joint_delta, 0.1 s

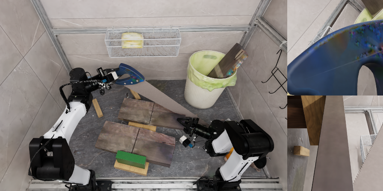R joints 5 99 12 88 -56 -90, 293 -141 149, 48 88 0, 1 0 100, 19. L joints -1 84 67 22 56 46, 412 156 397, 54 -84 5, -52 -38 -77, 27. Camera -134 34 876, 64 1 -77, 0 -100 -2

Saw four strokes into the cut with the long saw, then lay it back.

R497498503487499500481 L488499490487488500473
